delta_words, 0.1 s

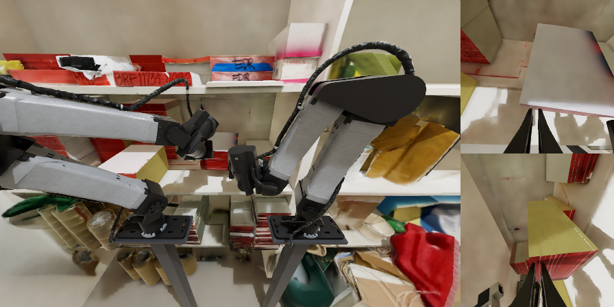R 13 278 469, -19 12 98, -4 99 -12, 10. L -110 270 478, 1 60 80, 100 -7 3, 10. Camera 413, 0 49 87, 100 0 0

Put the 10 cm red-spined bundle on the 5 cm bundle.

R left 9 down 3 away 7 tipnear 3 ccw 2 tipright 2 close 1 L left 6 down 3 away 4 tipnear 3 ccw 3 tipright 1 open 1
